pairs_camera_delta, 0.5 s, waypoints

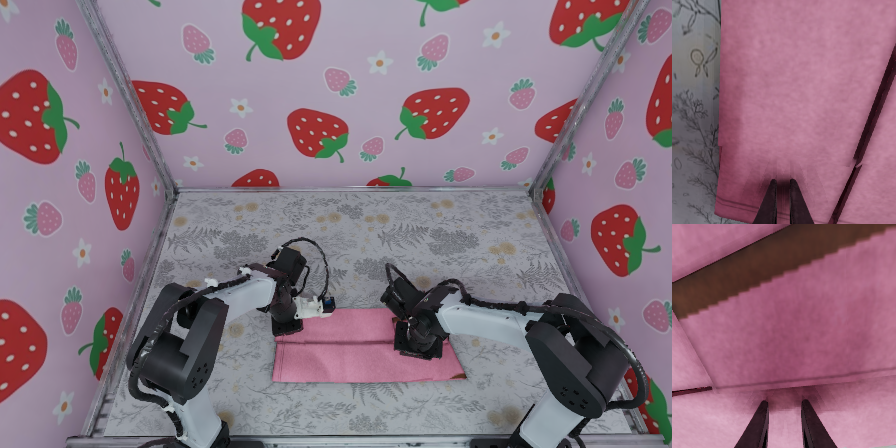R 175 295 904, -1 58 82, 98 16 -10, 23. L -101 243 946, 15 56 82, 16 80 -57, 10. Camera 909, 0 -63 -77

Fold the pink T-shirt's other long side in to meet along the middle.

R: position x=+5 y=-66 z=+52 rotation rx=+3.6 ry=-14.9 rz=-21.1 grip=-1 | L: position x=+4 y=+50 z=-37 rotation rx=-3.8 ry=-16.2 rz=-19.5 grip=+1
